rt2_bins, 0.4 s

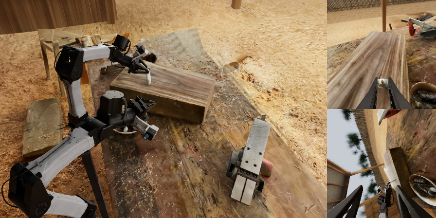R 307 -15 341, 84 45 -32, -37 4 -93, 71. L 390 419 228, 84 -28 -47, -34 -94 -5, 23. Camera 169 -728 1002, 19 72 -67, 96 -26 0

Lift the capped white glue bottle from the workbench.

0 128 128 128 128 128 128 60 127 128 128 127 128 129 135
